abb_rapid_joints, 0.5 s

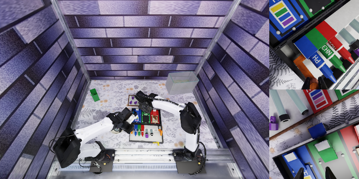R joints 48 112 89 -53 11 77, 314 -16 92, 31 3 -95, -49 -85 -19, 31. L joints -45 70 41 -39 16 -11, 154 87 83, 8 -44 -89, -62 -72 30, 14. Camera -143 68 886, 65 0 -76, 0 -100 0
T_ROB_R: MoveAbsJ [47.5,112.0,89.0,-53.0,11.5,76.8], vmax, fine, tool0;
T_ROB_R: g_MoveTo 31.2;
T_ROB_L: MoveAbsJ [-45.5,70.0,40.7,-38.9,15.9,-11.4], vmax, fine, tool0;
T_ROB_L: g_MoveTo 14.1;

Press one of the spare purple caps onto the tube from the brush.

T_ROB_R: MoveAbsJ [48.7,132.3,114.8,-58.9,20.8,84.6], vmax, fine, tool0;
T_ROB_R: g_MoveTo 29.9;
T_ROB_L: g_MoveTo 0.0;
